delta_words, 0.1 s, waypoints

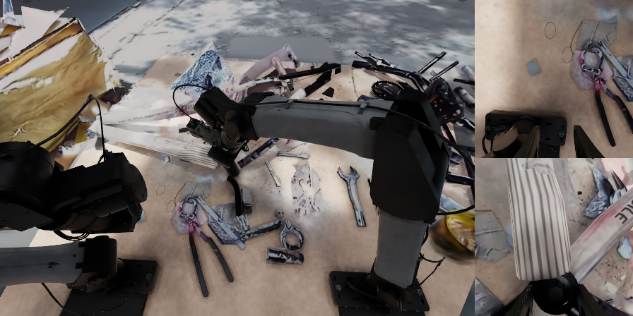R -50 463 395, -24 88 42, 47 -27 84, 44. L -239 419 186, -1 94 35, 100 -1 4, 36. Camera 583, -1 78 63, 100 2 0

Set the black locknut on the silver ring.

R right 2 down 7 away 1 tipnear 1 tipright 1 close 4 L right 0 tipaway 0 open 1
